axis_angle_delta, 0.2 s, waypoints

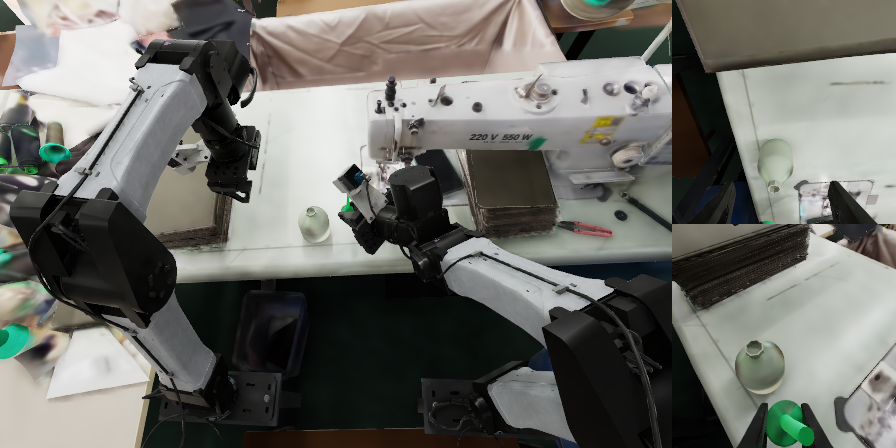R 317 6 110, 50 69 -53, 80 -60 -2, 24. L 348 186 169, -1 0 -100, 100 -2 -1, 69. Camera -1 -27 693, 45 8 -89, 4 -100 -7

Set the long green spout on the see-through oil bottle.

right position: 1.2 1.8 1.4; rotation: 0.00 -0.10 -1.00 6.5; gripper: 0.0
left rotation: 0.11 0.97 0.21 0.1
